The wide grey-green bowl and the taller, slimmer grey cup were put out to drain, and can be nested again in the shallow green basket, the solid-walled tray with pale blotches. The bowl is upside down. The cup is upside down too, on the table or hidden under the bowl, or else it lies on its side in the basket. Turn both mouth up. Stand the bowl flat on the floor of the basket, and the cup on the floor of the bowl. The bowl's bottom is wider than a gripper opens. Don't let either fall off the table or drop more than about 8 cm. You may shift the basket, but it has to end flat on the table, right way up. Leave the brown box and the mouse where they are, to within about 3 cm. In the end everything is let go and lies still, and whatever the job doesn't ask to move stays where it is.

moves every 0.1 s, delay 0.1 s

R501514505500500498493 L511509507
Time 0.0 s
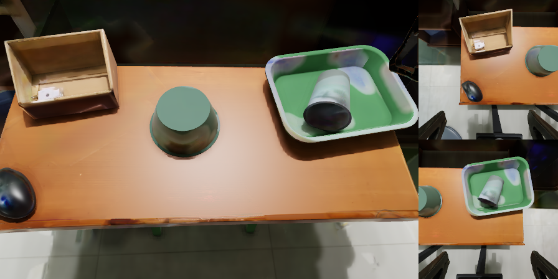C563 R565564308498588547600500504093 L427564303498588547600501503093

R501528510501500497493 L522518514
R501547516503499491486 L536529524500502500500
R501552522507498486489 L540532532
R504554529512499477483 L545535540504500500500
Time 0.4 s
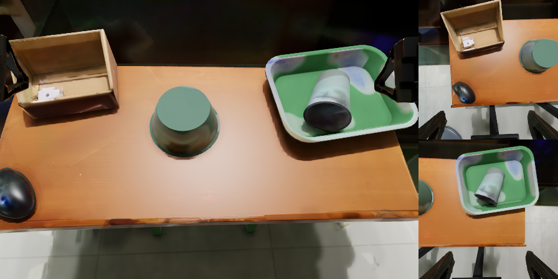C563 R565581310502591542600494506077 L439573307501590543600501495093

R508553536517500471488 L547539546504500500500
R510549539520501468483 L550542550504502499500
R513542541522502466489 L552542551504503499500
R514528540524503468488 L553540551505505499495
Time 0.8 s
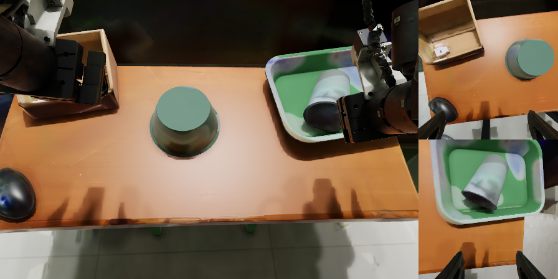C563 R564606315525584548594467510055 L457589318504592540599501488093

R513520539524504470493 L555540551505506499495
R512512534522504475492 L554540549504507499495
R509506529521504478495 L553540547503508498500
R507498524518504483495 L549532545504508498500
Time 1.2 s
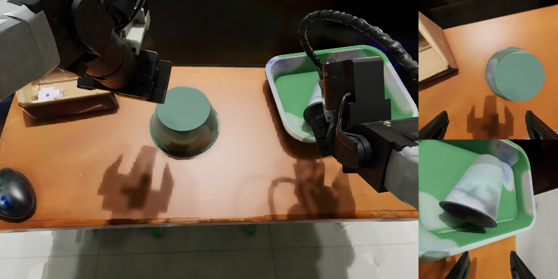C563 R567618322545568558581442505045 L475607330508593536597501477087

R505495520516504487500 L547523545506509497500
R504490515512503492500 L542515539506509497500
R503490510509502495500 L537512533505509497500
R501490506506501497500 L529509525504508498500
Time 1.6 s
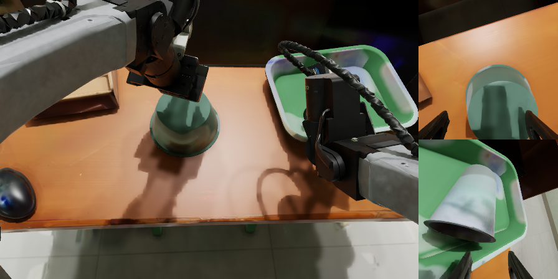C563 R568619326552557564576435497042 L487617340511593536595501469087

R500494503504501497500 L523506520503506498500
R500497500502501498500 L516501514502504498500
L510498511502503498500
L507496508502502498500
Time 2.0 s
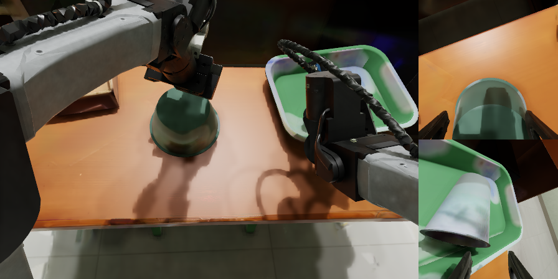C563 R568617327553554565575434494042 L492619344513592536594500466087

L505496506502502499500
L505496506
L505497506
L505497505
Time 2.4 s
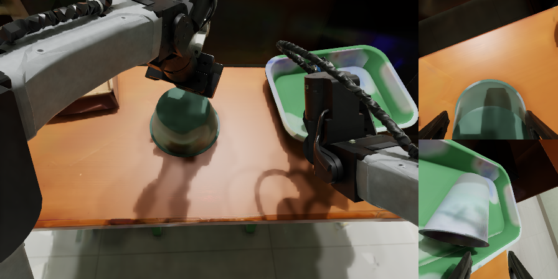C563 R568617326554553565574433493042 L492619345514592537594500465087

L503499503
L502501501
hold
hold
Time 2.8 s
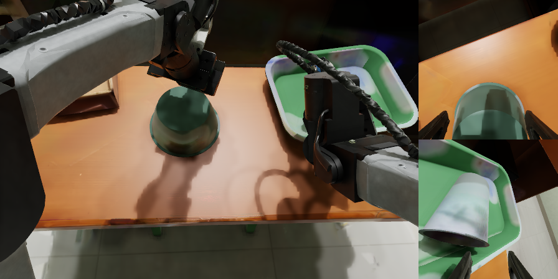C563 R568617326554553565574433493042 L493619346514592538593500464087

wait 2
R505507504501501499500 L501510502
R510514509502504498500 L502520503
R514517513502504498500 L501526502
R517512516503503499500 L499528498
R517504517505502500500 L498522496
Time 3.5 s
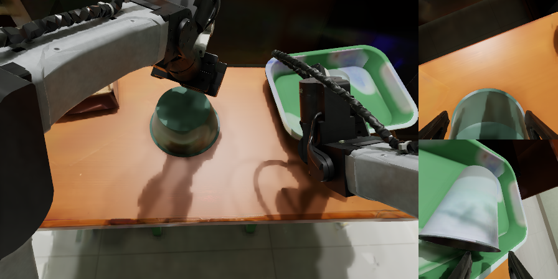C563 R570624328556554563573431493042 L494624347515591538593500464087

R514501518505501501500 L498513496
R507500515504499501500 L495508489
R503497511503499501500 L491507479
R501497508 L486505467
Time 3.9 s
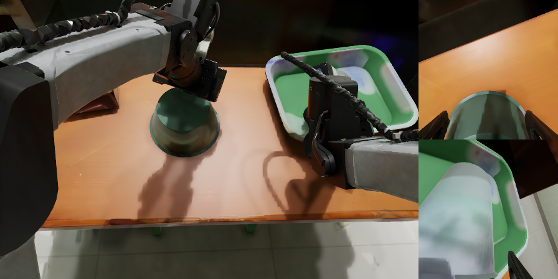C563 R574625331558551563572431490042 L494629345515592537593500464087

R501497507 L485494462
R501497507 L482490457
R501497506 L482490457
R501497506 L483492459
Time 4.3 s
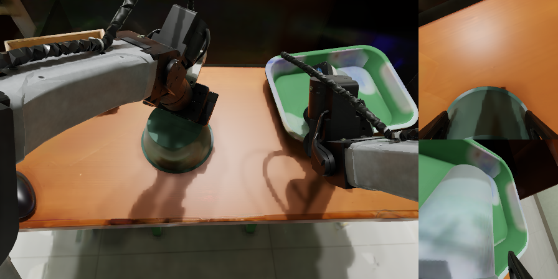C563 R574625332557551564572431490042 L489629332515592535593500462087

R500497505 L483493462
R500497504 L485495469
R500498502 L487496474
R500499500500500500460 L490497484
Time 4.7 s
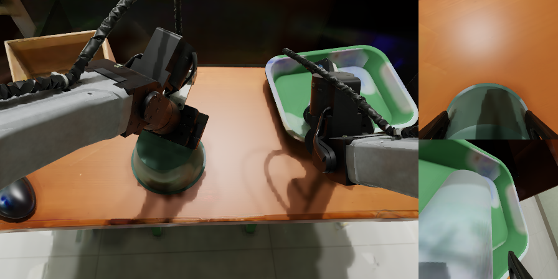C563 R574624333557551564573432490042 L486627322516592536592499462087

R500499500500500500460 L493498490
R500499500500500500480 L493498494
R500501498500500500493 L494499494
R501500499500500500493 L494499494
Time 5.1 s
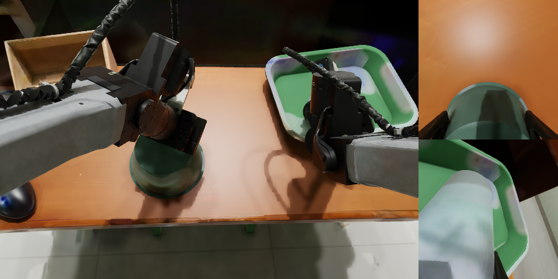C563 R574624333556551565573432490008 L485627321516592537592499462087

R501500499500500500493 L494499494
R500500499 L494485496
L496471500499499500500
L494453497496499499500
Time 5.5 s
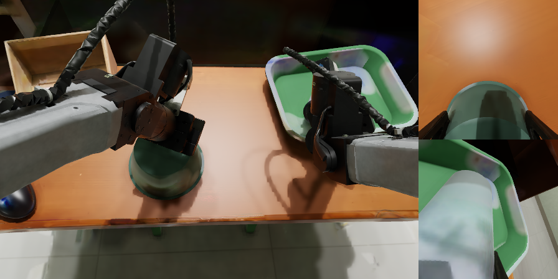C563 R574624333556551565573432490008 L484625320515592537593499463087

L492439495494498498500
L482439484488497494500
L472446473482495492500
L459471464475493487494
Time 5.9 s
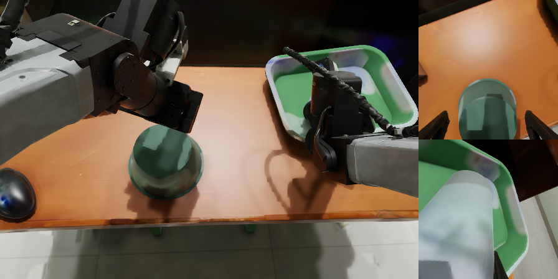C563 R574624333556551565573432490008 L481604321519592535594493467087

L454491460472492483494
L451509458471492478493
L454517459472492474500
L463526463475494473500
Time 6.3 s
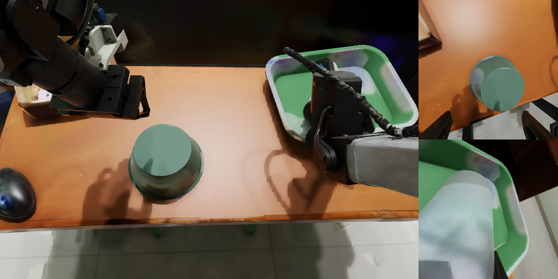C563 R574624333556551565573432490008 L461604313531594516595471487078

L471531470479496473500
L486541481485499476500
L495548490489500480500
L502545498495501485500
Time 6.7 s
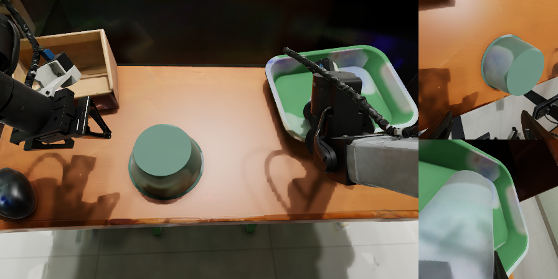C563 R574624333556551565573432490008 L451617306548588502588452502078

L503540506499500488500
L502531508501500490500
L501525508501499492500
L501514505501500493500
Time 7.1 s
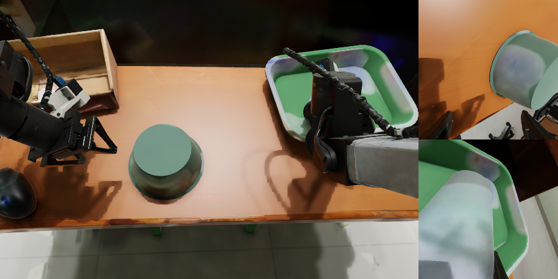C563 R574624333556551565573432490008 L451628307554584501584446504078

L502507502501500494500
L503503499500500495500
L504502497499500495500
L504502496498500495500
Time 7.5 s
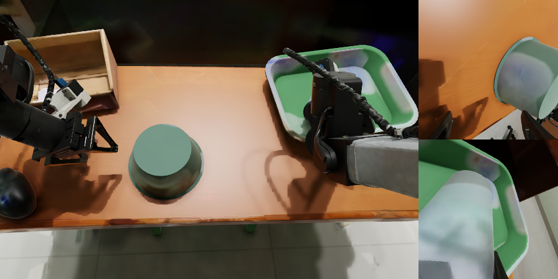C563 R574624333556551565573432490008 L450630309554584503584446502078

L504501496498500495500
L503501496497500495500
L502502495497500497500
L502501496497500498500
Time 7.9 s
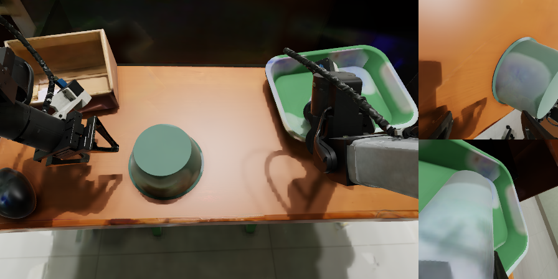C563 R574624333556551565573432490008 L451630308557582502582443503078

L501499497
L501499498
hold
hold
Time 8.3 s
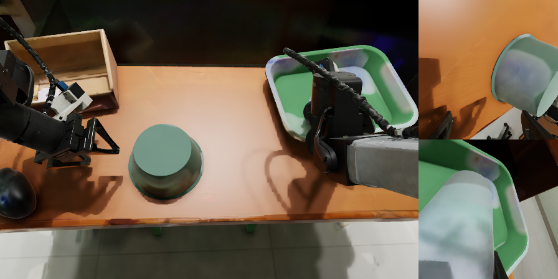C563 R574624333556551565573432490008 L452630308558582501581442504078

hold
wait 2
R501486500
R501472500
R500459500498500499493
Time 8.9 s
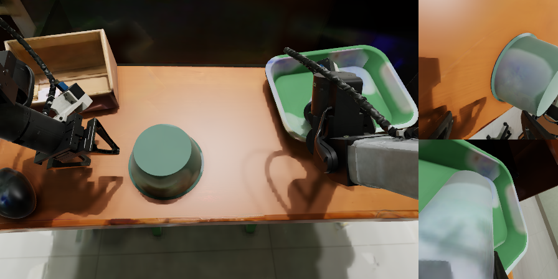C563 R574623331557552564573432491008 L452630307558581501581442504078

R499451505498499498493
R501457503491496495493
R503467497483494492493
R504475493473491488493
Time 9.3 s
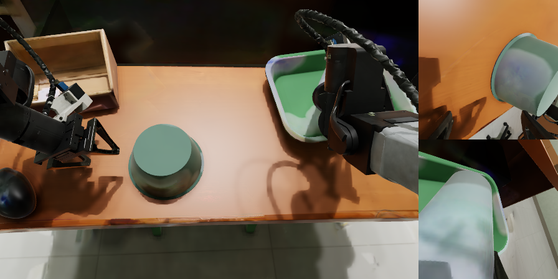C563 R574608333557553563571430494008 L452630307558581501581442504078

R504477491468488486493
R504477489465486486493
R504479487463484486493
R504483486461483487493
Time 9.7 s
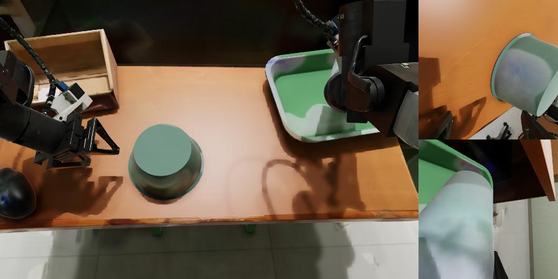C563 R576597332558561553561424521008 L452630308558581501581442504078

R504488485459482488493
R504494483457481489493
R505497480457480490493
R505500479457480492493
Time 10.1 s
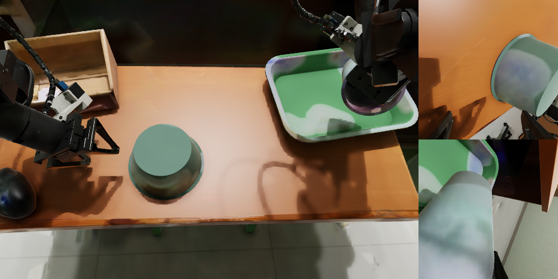C563 R577591329559571539547431555008 L451630308558581501581442504078

R506502478458480494493
R506503478458479496493
R505503477458478497493
R505504477459478499493
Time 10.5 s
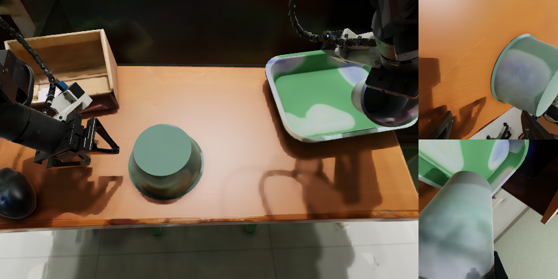C563 R580589324559578522532453582008 L451630308558582501581442504078

R504505477460479500493
R505513477463481502493
R505521476466482502493
R505529477472485503493
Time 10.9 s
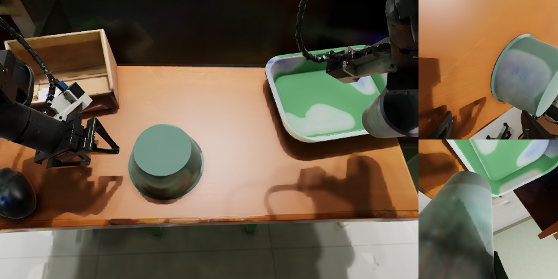C563 R582591319557582507518480596008 L451630308558582501582442504078

R504536478476487503493
R503535482480490504493
R502529489486491503493
R501517496491493503493
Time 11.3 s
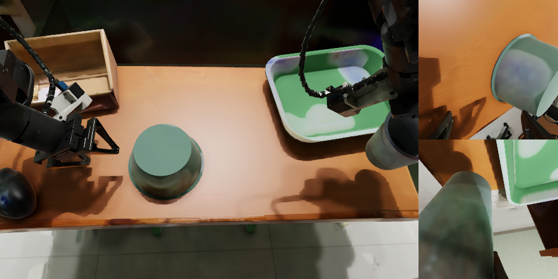C563 R584600314556583496510498600008 L451630308558582501582442504078

R499512497493495503493
R498506498495496503493
R498506497495497502493
R498506497495497502493
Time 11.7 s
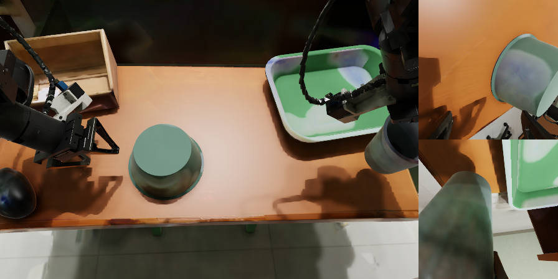C563 R585601314556583497508499600008 L451630308558582501582442504078

R498506496494497502493
R498505496495498502493
R499504496496499502493
R499504496496499501493
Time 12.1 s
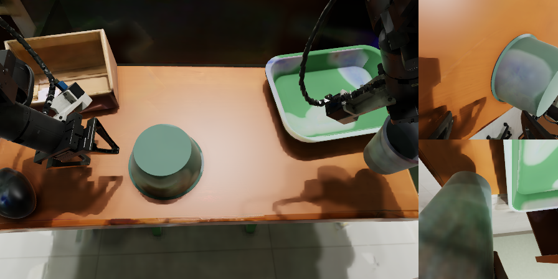C563 R584602314555584496505501600008 L451630308558582501582442504078

R500503497497500500493
R500502498
hold
hold
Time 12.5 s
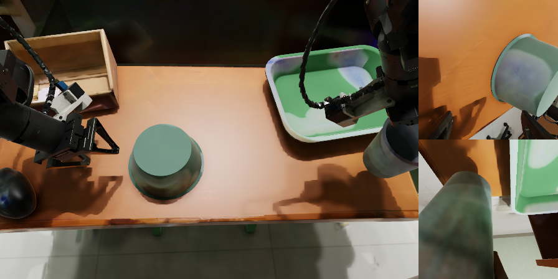C563 R584603313554584494505504600008 L451630308558582501582442504078

hold
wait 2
R503509501497501503493
R506518502494502507493
R506528503493502508493
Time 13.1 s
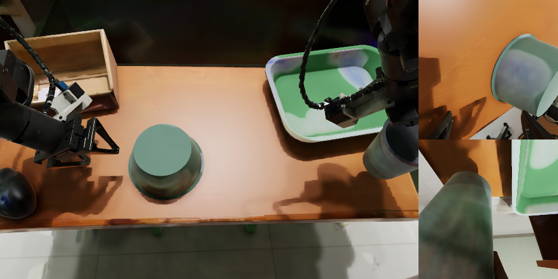C563 R585605312553584491506507600008 L451630308558582501582442504078

R504531504495501507493
R500528506499499505493
R498527506501498503493
R498522507502498502493
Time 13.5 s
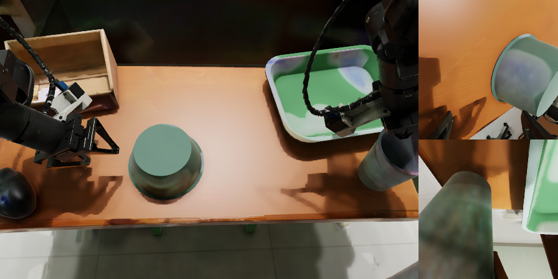C563 R586615311548586484508514599008 L451630308558582501582442504078

R499518508503499502493
R499511509503499501493
R499506508503499501493
R499503506
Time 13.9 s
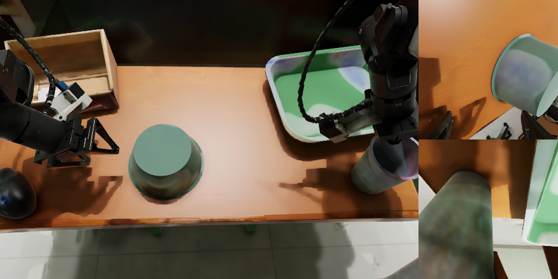C563 R586619312548587485508513599008 L451630308558582501582442504078

R500502504
R499502504
R499502504
R499501503
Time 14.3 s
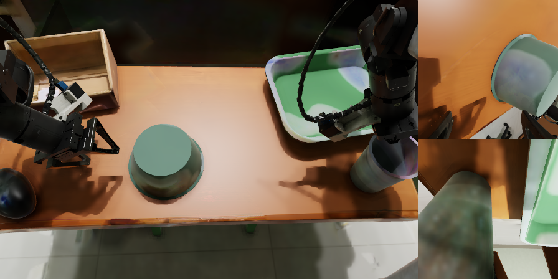C563 R586619313548587485507513599008 L451630308558582501582442504078

R499501502
R499501502501500501523
R499501502501500501523
R500501501501500500518
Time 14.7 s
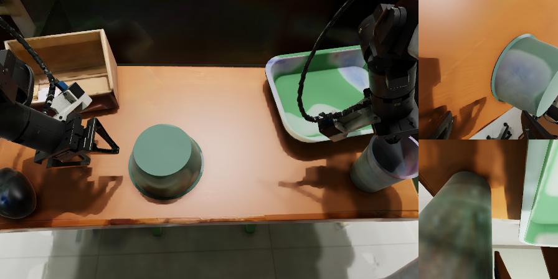C563 R586619313547587486507512599029 L451630308558582501582442504078

hold
hold
hold
hold
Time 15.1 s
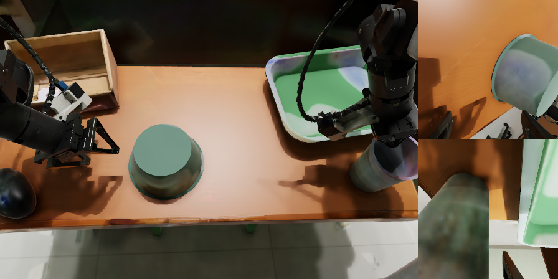C563 R586620313547587487506512599030 L451630308558582501582442504078

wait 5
R497486501
R493473502
R488459503501501503500
R482451504503501507500
R473453499505502515500
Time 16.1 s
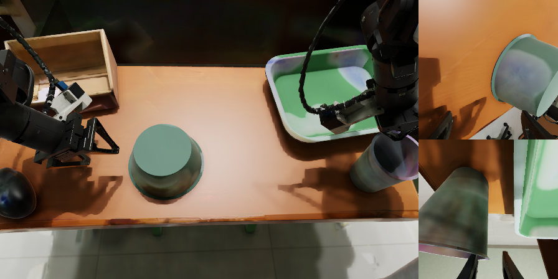C563 R584611316546588488506511599030 L451630308558582501582442504078

R465457494506503522500
R452471491507502529500
R442484491508502534500
R431501492508502538507
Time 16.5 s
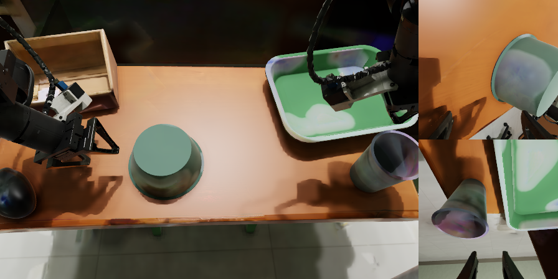C563 R575601315526596494505505600030 L451630308558582501582442504078

R423511495508501540507
R419518498507501542507
R418517504509501543500
R418514508509501543505
